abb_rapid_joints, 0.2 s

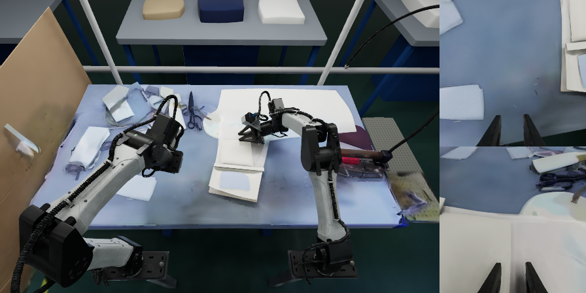R joints 9 148 115 -43 -62 -74, 489 -68 28, -3 89 -45, 100 4 0, 26. L joints -25 78 65 -57 -6 -12, 280 188 158, 36 -6 -93, -21 -98 -1, 24. Camera -105 40 825, 56 -2 -83, -1 -100 1
T_ROB_R: MoveAbsJ [9.4,148.4,115.4,-42.7,-62.4,-74.1], vmax, fine, tool0;
T_ROB_R: g_MoveTo 26.1;
T_ROB_L: MoveAbsJ [-25.1,77.5,65.3,-56.9,-5.6,-11.7], vmax, fine, tool0;
T_ROB_L: g_MoveTo 23.8;

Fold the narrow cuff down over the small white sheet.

T_ROB_R: MoveAbsJ [9.9,149.3,113.7,-40.1,-63.9,-73.2], vmax, fine, tool0;
T_ROB_R: g_MoveTo 26.4;
T_ROB_L: MoveAbsJ [-22.6,74.6,64.8,-57.3,-3.8,-7.1], vmax, fine, tool0;
T_ROB_L: g_MoveTo 24.0;
